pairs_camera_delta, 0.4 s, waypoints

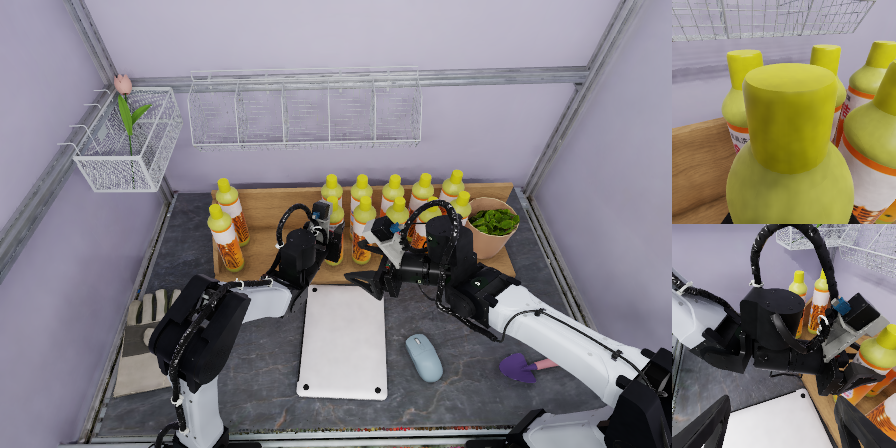R 40 70 741, -89 -7 44, 35 -72 60, 75. L -7 -2 933, 38 -61 70, 92 28 -26, 45. Camera 898, 0 -64 -77

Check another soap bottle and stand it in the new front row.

R: rotation rx=-0.1 ry=+0.0 rz=-0.1 | L: position x=-2 y=-2 z=+0 rotation rx=+0.4 ry=-0.3 rz=+0.8 grip=-45
